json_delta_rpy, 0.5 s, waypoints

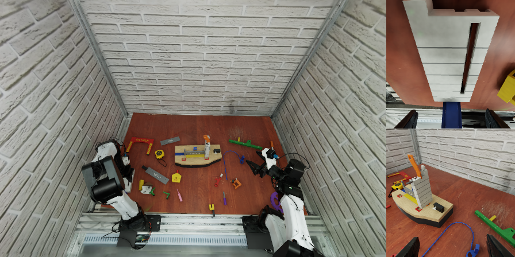R 265 -258 212, 76 62 -21, 64 -77 2, 76. L 194 429 63, -32 -1 -95, 5 -100 0, 76. Camera -107 56 915, 62 -1 -79, 1 -100 2

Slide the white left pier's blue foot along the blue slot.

{"left": {"position": {"x": -5.5, "y": -0.8, "z": 0.7}, "rotation": {"roll": -0.1, "pitch": 1.5, "yaw": 0.2}}}
